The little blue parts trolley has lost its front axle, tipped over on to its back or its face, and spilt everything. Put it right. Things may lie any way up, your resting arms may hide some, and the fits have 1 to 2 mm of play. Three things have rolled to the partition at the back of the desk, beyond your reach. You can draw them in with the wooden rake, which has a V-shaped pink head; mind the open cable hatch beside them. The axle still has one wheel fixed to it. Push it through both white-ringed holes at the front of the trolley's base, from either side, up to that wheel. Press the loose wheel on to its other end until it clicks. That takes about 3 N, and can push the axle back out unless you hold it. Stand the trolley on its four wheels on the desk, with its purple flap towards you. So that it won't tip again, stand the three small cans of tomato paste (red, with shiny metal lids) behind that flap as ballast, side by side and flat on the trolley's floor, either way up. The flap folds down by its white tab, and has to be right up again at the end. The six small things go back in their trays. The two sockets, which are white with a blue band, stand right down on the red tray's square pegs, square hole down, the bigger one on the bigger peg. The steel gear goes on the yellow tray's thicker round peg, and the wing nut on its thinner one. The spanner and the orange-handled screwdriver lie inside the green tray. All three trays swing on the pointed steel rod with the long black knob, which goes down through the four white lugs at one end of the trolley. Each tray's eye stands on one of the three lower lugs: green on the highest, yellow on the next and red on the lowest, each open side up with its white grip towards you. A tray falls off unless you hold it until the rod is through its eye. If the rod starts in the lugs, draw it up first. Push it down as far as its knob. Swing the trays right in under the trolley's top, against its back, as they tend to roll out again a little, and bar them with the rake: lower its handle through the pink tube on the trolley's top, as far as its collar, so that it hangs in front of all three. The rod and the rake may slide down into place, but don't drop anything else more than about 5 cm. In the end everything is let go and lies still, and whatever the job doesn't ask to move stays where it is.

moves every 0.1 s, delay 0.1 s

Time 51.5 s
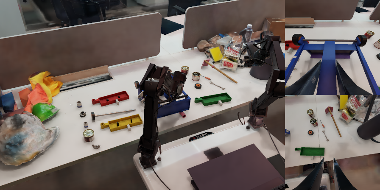C537 R639680552482581555596501530022 L525707541468549581592497538036

L500503499
L501503499
L501503499
L500503499
L500503499
L500503499
L500502499
L500502499
L500502499
L500502499
L500502499
L500502499
L500502499
L500492499
L500481499
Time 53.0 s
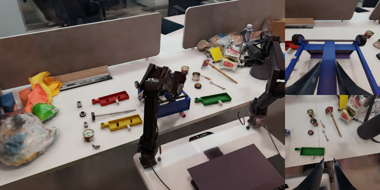C537 R639680552482581555596501530022 L525707541469550581593497537036

L499464500497495495490
L497447503497489489490
L495442507499484485490
L493447509502482485490
L492461508500481485490
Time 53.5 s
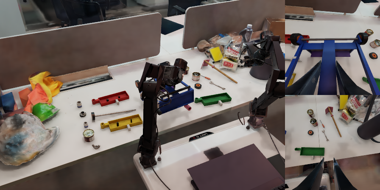C537 R639680552482581555596501530022 L526695540472568568587488547036

L492471508498482486490
L494474509498483486490
L494474510500483486490
L494477511500483486490
L494480511499484486490
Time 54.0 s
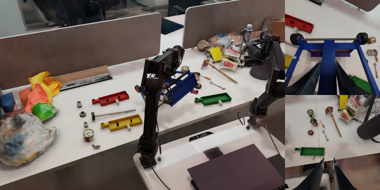C537 R639680552482581555596501530022 L525692540476584549569479569036

L495482511499484486490
L496484511499485486490
L496486511499485486490
L497488511498485486490
L497490511498485486490
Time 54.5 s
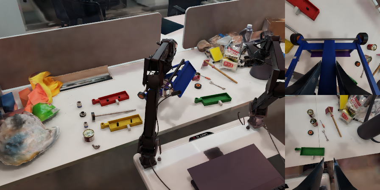C537 R639680552482581555596501530022 L524692541489594532545476586036

L498491510498486486490
L498492510498486485490
L499493510497487485490
L499495511497487485490
L500497510497487485490
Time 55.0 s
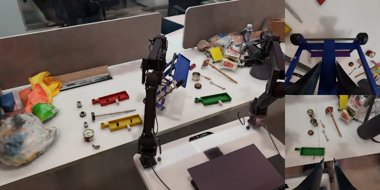C537 R639680552482581555596501530022 L522695543506598517519482597036

L501498509497487484490
L503499509497487483490
L504500509497487483490
L504500510497488484490
L505496509499492488490
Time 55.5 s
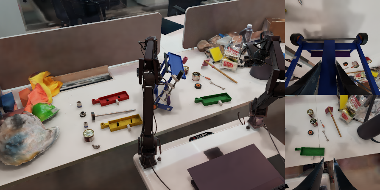C537 R639680552482581555596501530022 L521701545526596507494494600036

L506494508501494491490
L506493506502496492490
L507494506502496491490
L507496507502496491490
L506496508502496492490
